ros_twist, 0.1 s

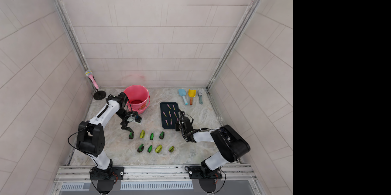R 342 -203 22, 76 4 -65, -5 100 0, 27. L 250 134 156, -22 -57 -79, 90 -42 5, 88. Camera -127 66 892, 65 -1 -76, -1 -100 0

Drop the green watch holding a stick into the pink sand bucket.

right_twist: {linear: {x: 0.000, y: 0.000, z: 0.000}, angular: {x: 0.00, y: 0.00, z: 0.00}}
right_gripper: {position: 0.027}
left_twist: {linear: {x: -0.164, y: -0.015, z: -0.159}, angular: {x: 0.12, y: 0.05, z: -0.33}}
left_gripper: {position: 0.087}
